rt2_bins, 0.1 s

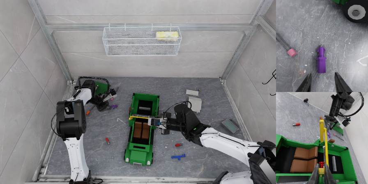R 283 0 185, 38 82 -43, 84 -12 52, 11. L 470 255 45, 23 -46 -86, -89 -46 1, 42. Camera -111 65 899, 63 0 -78, 0 -100 0

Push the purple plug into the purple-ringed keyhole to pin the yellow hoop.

0 128 128 128 128 128 128 255 128 127 125 128 127 128 137
